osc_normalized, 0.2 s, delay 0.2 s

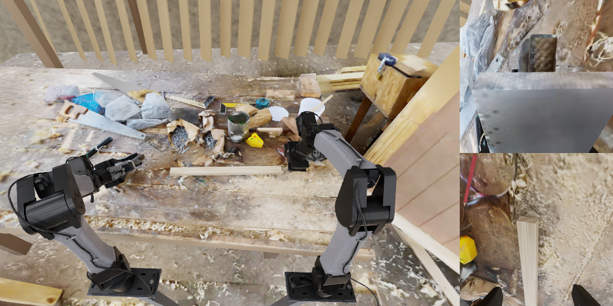R 403 -245 132, 27 14 -95, -96 -7 -28, 63. L 405 437 64, 81 -21 -55, -58 -39 -71, 55. Camera -125 -8 817, 64 0 -77, 2 -100 2

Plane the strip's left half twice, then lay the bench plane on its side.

[0.000, 0.000, 0.000, 0.000, 0.000, 0.000, -0.39, -0.107, -0.035, -0.069, -0.007, 0.049, -0.001, -0.86]
